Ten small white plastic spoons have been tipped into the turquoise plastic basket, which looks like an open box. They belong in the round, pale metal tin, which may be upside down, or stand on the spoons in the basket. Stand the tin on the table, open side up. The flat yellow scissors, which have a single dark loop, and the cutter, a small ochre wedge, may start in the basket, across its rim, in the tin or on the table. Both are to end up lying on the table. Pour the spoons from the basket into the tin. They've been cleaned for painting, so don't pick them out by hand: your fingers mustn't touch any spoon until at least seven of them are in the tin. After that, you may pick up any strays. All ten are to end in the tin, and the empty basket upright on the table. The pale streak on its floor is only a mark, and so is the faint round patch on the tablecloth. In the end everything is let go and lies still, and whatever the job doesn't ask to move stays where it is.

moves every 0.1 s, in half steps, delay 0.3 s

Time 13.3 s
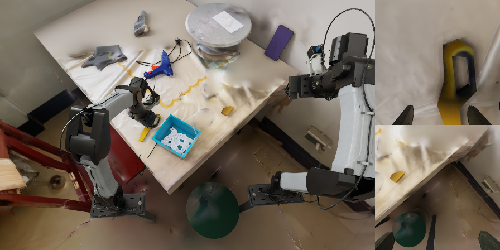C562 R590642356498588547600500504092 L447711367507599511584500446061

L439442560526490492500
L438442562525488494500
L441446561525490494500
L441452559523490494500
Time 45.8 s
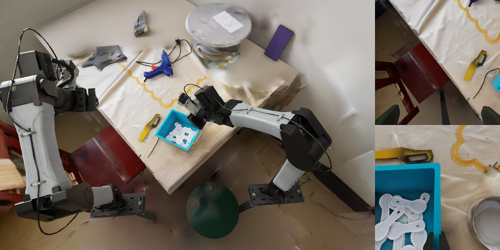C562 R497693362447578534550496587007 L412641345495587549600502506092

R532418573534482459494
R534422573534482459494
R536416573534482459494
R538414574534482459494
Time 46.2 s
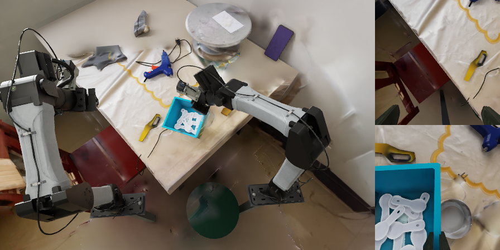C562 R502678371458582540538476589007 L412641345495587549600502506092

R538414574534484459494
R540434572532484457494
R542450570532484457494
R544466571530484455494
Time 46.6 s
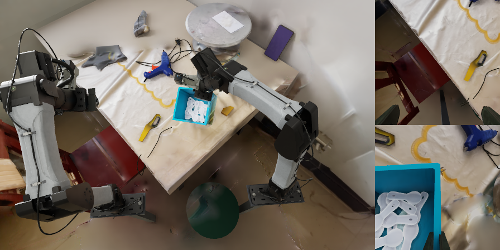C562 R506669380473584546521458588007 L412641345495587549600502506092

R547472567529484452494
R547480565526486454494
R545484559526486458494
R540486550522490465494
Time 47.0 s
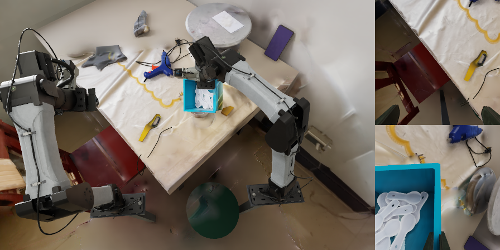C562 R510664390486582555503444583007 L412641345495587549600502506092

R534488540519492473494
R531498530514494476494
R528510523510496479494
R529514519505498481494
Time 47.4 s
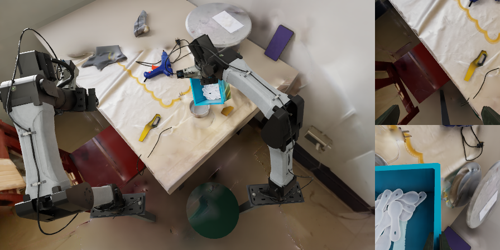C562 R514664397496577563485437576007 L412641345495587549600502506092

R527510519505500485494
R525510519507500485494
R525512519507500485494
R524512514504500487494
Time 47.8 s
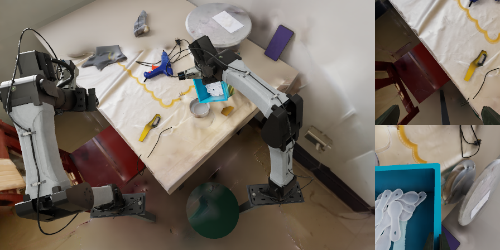C562 R516666400500575567477435573007 L412641345495587549600502506092

R523506510504502490494
R521502508503504492494
R519500507503504494494
R517496507
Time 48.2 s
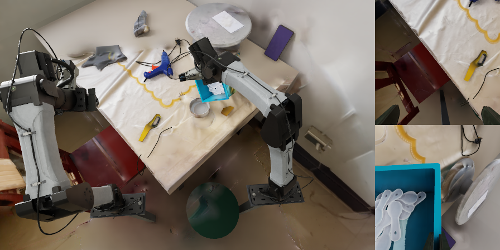C562 R517667402502573568473435571007 L412641345495587549600502506092

R517498507
R515498505
R510496504
R504494501
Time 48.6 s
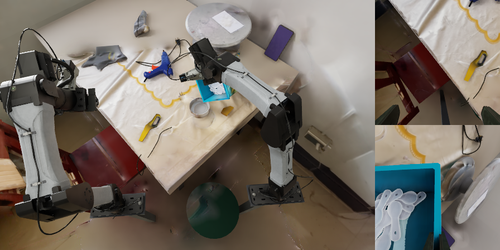C562 R518668403504572569472435570007 L412641345495587549600502506092

R500494500
R500494500
R500494500
R500494500
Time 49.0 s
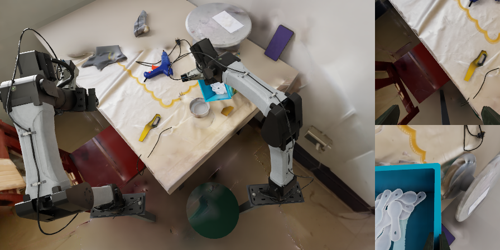C562 R519668403506572569472435571007 L412641345495587549600502506092

R500494500
R500494500
R500494500
R500494500
R500494500
R500494500
R500494500
R500496500
R498496500
R498496500
R498496500
R498496500
R498496500
R487498492505500495494
R475498481512500488494
R472502477516502480494
R469510468516502476494
R473510471517504474494
R482512477517508473494
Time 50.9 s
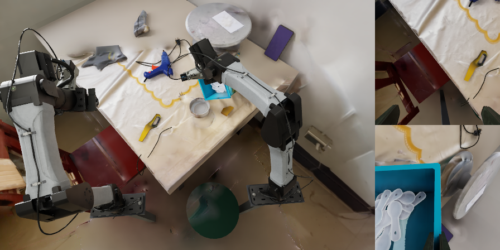C562 R518668404508569572471433568007 L412641345495587549600502506092

R484512477517508473494
R483518479515508472494
R485528479513506474494
R485532483510506475494
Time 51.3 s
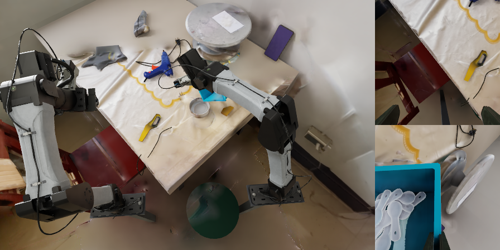C562 R513667400514561578465430562007 L412641345495587549600502506092

R489538484506506475494
R488538486504504476494
R486538485504504478494
R486538485504504478494
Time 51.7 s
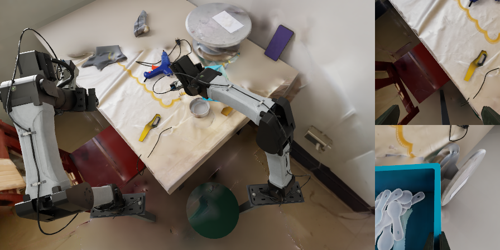C562 R511665397520553582461427556007 L412641345495587549600502506092

R484540487504502478494
R484540487504502478494
R484540485504502478494
R486540485504502478494
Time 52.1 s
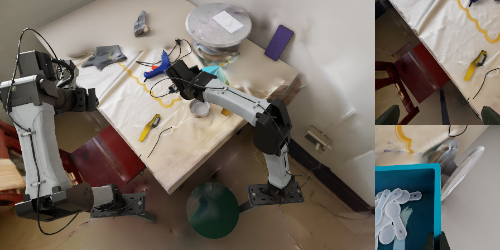C562 R509665396525548584457427554007 L412641345495587549600502506092

R484542485504502478494
R486542485502504478494
R484542485502504476494
R484538485504502478494
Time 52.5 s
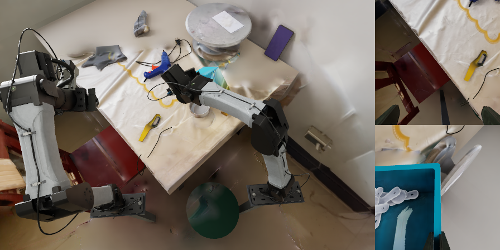C562 R507666395527544586455427551007 L412641345495587549600502506092

R482530485505502481494
R484526485507502481494
R484532485506502479494
R484536485504502478494
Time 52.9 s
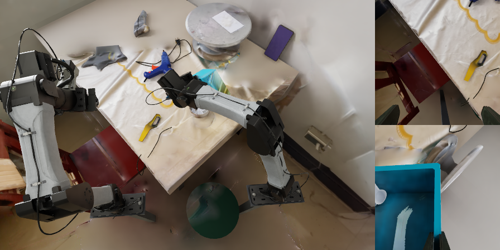C562 R506668394531540586451429550007 L412641345495587549600502506092

R484540485504502476494
R484538485504502478494
R484536485504504476494
R484536485504504476494
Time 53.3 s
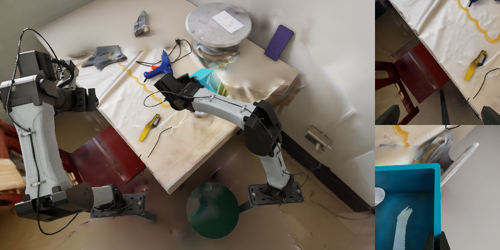C562 R504668392533535588448429548007 L412641345495587549600502506092

R480534484506502477494
R478526484510502479494
R476522484512502480494
R479530482510504475494
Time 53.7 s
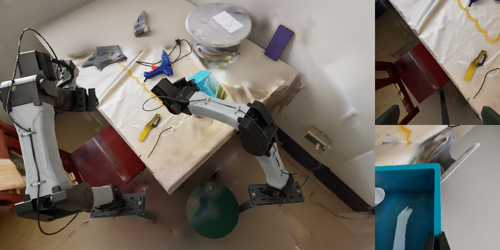C562 R503670391536531588444432547007 L412641345495587549600502506092

R477538480509504471494
R475538479511504470494
R471532479513504470494
R474530475514506466494
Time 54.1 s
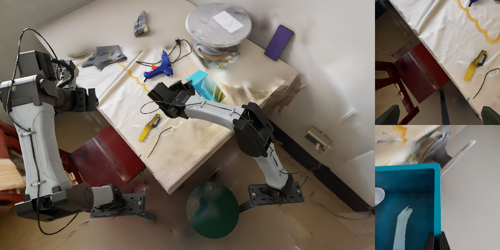C562 R500671390538524589441432543007 L412641345495587549600502506092

R483520479509504469494
R489506484506504477494
R496494487501504480494
R498490487501502484494
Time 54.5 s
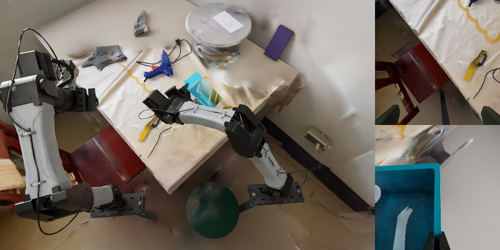C562 R497673388540516590436434540007 L412641345495587549600502506092

R489480492503502494494
R492480490501500492494
R487474492
R489478492
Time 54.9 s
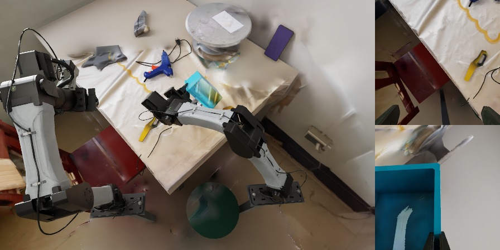C562 R497672388542512590432439540007 L412641345495587549600502506092

R490480490
R492484490
R492488490
R492488490
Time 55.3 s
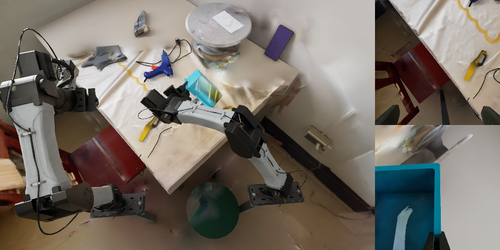C562 R497669388542512590431440540007 L412641345495587549600502506092

R492488490
R492488490
R493492491
R495496493
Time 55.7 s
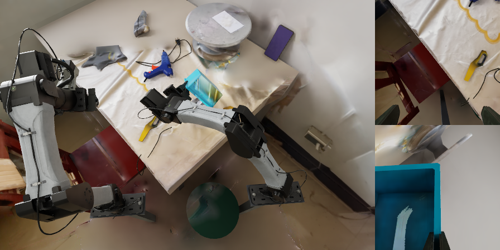C562 R497668388542512590431440540007 L412641345495587549600502506092

hold
hold
hold
R500504500
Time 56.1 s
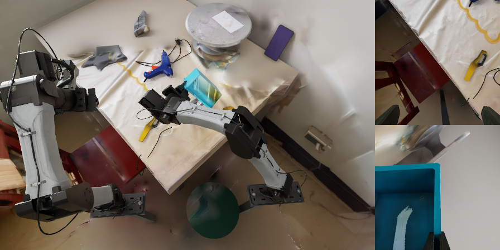C562 R496667387542510590430440539007 L412641345495587549600502506092

R500504500
R500504500
R500504500
R500504500
R500504500
R500504500
R500504500
R500504500
R500504500
R500504500
R500504500
R500504500
hold
R499488494497498516494
R500474488493494529494
R493458484495494554494
R489450482495492564494
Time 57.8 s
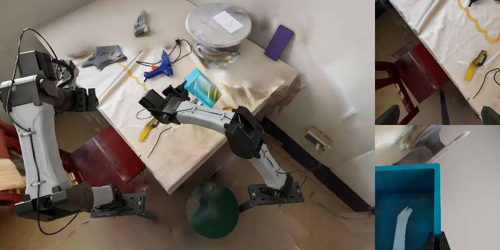C562 R496667386543510590429442540007 L412641345495587549600502506092

R491442480495494572494
R494440477493494574494
R496446475491494574494
R496456475490494571494
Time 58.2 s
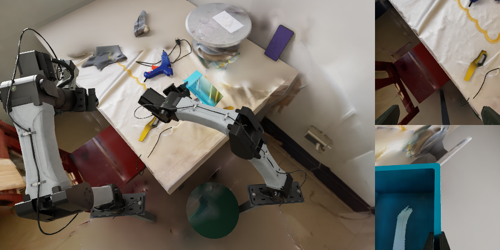C562 R496665384539521590436436543007 L412641345495587549600502506092

R501470474486496567494
R504490474485496562494
R503504474481496562494
R502506476479498561494
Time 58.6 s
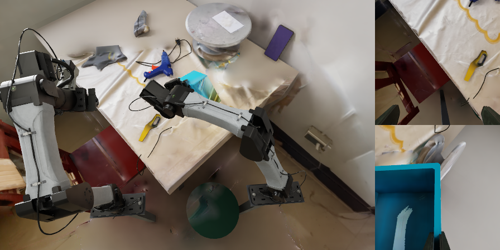C562 R496658381528535589459421545007 L412641345495587549600502506092

R501502474479498561494
R501498474479498561494
R503508474479500561494
R504520476477502561494
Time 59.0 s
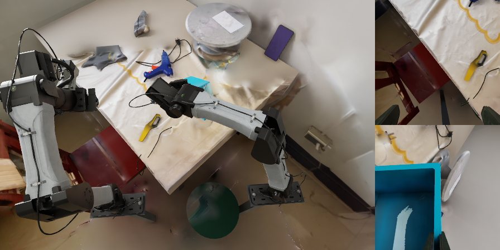C562 R496659376516548586479416551007 L412641345495587549600502506092

R506534477476502559494
R506542477474502558494
R504542474472502558494
R503540472470500558494
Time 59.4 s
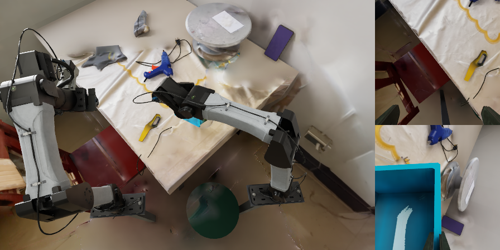C562 R495661372501558581502419558007 L412641345495587549600502506092

R501540472470500558494
R501540470468500557494
R500540467468500555494
R498540467466500555494
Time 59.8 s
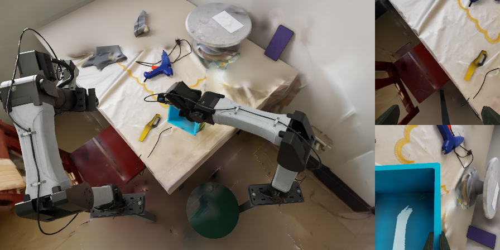C562 R496670369487566574522429567007 L412641345495587549600502506092

R498540467464500555494
R498540467462500554494
R496540465462500554494
R494538462460498554494
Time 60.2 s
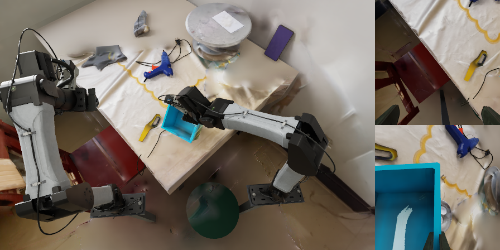C562 R497677366474570567537443573007 L412641345495587549600502506092

R495538460460496552494
R497536459458496552494
R495538459459496548494
R495536460462494542494
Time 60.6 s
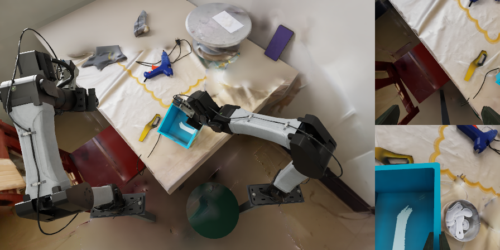C562 R497686362457571556551468580007 L412641345495587549600502506092

R494532464467494537494
R495520473475494528494
R496520477480494519494
R497520483485494514494
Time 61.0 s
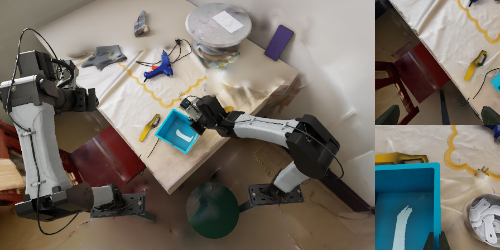C562 R498694358444569545556491582007 L412641345495587549600502506092

R500526488488496510494
R502530488488496508494
R504534489489496506494
R504532489489496506494
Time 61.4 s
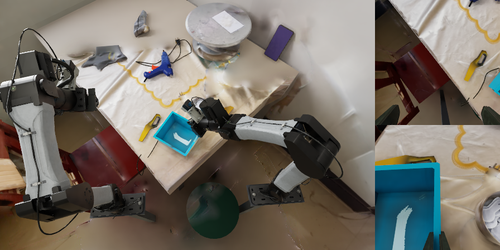C562 R497696356438567541556500583007 L412641345495587549600502506092

R504530490489496506494
R504526490489496506494
R504520490491496505494
R504516490491496505494
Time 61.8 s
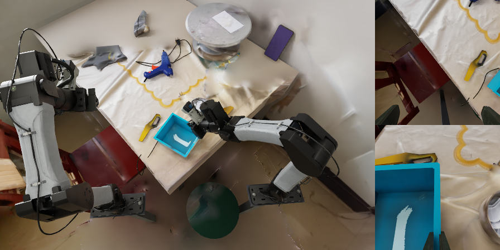C562 R497699356437566540555502583007 L412641345495587549600502506092

R501512492493496505494
R501512492493496505494
R503512492491496505494
R504512490491496505494
